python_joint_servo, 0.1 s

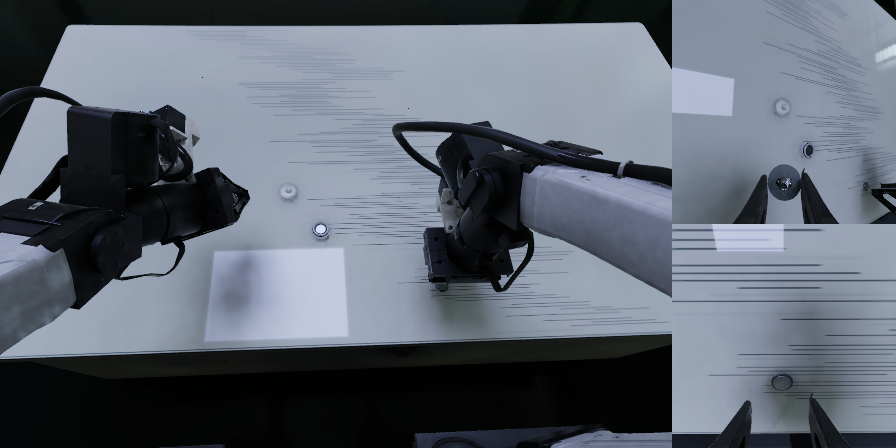R joints 11 92 52 -50 1 11, 253 -182 40, 1 0 -100, -1 -100 0, 39. L joints -11 78 43 -14 17 -27, 339 112 120, 57 -41 -71, 0 -87 50, 23. Camera 64 0 561, 47 -4 -88, -5 -100 3
right.servo_j([0.192, 1.597, 0.907, -0.871, 0.012, 0.199])
right.gripper.move(0.039)
left.servo_j([-0.198, 1.363, 0.750, -0.238, 0.302, -0.473])
left.gripper.move(0.023)

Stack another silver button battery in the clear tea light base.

right.servo_j([0.188, 1.663, 0.871, -0.805, 0.010, 0.188])
right.gripper.move(0.040)
left.gripper.move(0.017)
